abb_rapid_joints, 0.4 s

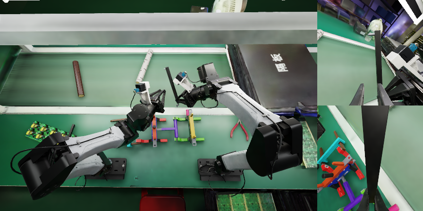R joints 16 91 62 -41 -38 -24, 298 -79 135, 9 66 -74, 75 -54 -39, 9. L joints -49 80 28 43 -19 -37, 305 3 199, 86 -49 -15, -34 -76 55, 22. Camera 3 5 773, 38 2 -92, 1 -100 -2
T_ROB_R: MoveAbsJ [15.8,90.8,61.5,-40.9,-37.8,-24.5], vmax, fine, tool0;
T_ROB_R: g_MoveTo 9.4;
T_ROB_L: MoveAbsJ [-49.2,79.8,27.5,43.1,-19.2,-37.1], vmax, fine, tool0;
T_ROB_L: g_MoveTo 21.8;

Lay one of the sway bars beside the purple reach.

T_ROB_R: MoveAbsJ [11.3,89.9,61.4,-50.2,-41.5,-57.7], vmax, fine, tool0;
T_ROB_R: g_MoveTo 0.0;
T_ROB_L: MoveAbsJ [-40.6,66.9,28.5,9.2,3.5,-26.4], vmax, fine, tool0;
T_ROB_L: g_MoveTo 22.3;
